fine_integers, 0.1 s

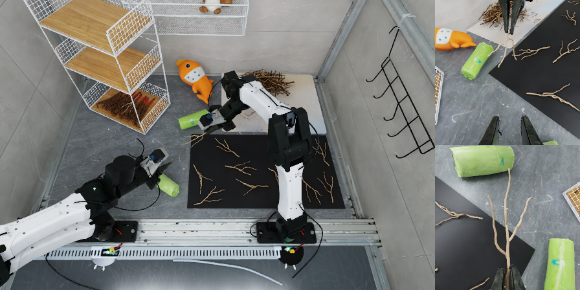R 333 -32 135, -23 63 -74, 80 55 22, 5. L 204 109 139, 67 -61 -41, -73 -64 -24, 22. Camera -173 -47 891, 51 -2 -86, 0 -100 3
33300,-3154,13480,-10869,-22872,-6898,470,20353,10909,13872,21433,-11735,15336,2214

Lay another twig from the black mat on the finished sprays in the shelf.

33221,-3238,13186,-10942,-22856,-6786,0,21275,10218,14320,20941,-12206,15113,2288
